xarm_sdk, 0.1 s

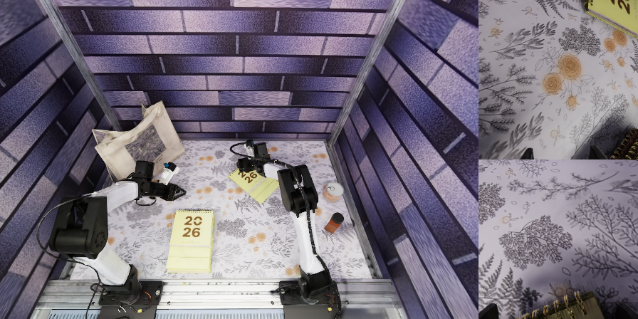R 569 -99 22, 62 41 -67, 39 -90 -19, 86. L 363 189 76, 35 -62 -70, -52 -75 41, 42. Camera -124 -55 882, 64 -1 -77, 0 -100 1
right.set_servo_cartesian([568.5, -98.7, 21.8, -164.4, -46.1, 12.0])
right.set_gripper_position(769)
left.set_servo_cartesian([362.5, 189.4, 76.2, 149.6, -35.6, -15.7])
left.set_gripper_position(382)

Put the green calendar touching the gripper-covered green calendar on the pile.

right.set_servo_cartesian([545.9, -86.3, 36.1, -161.4, -42.2, 13.1])
right.set_gripper_position(771)
left.set_servo_cartesian([441.1, 135.1, 74.1, 150.9, -38.3, -17.4])
left.set_gripper_position(381)
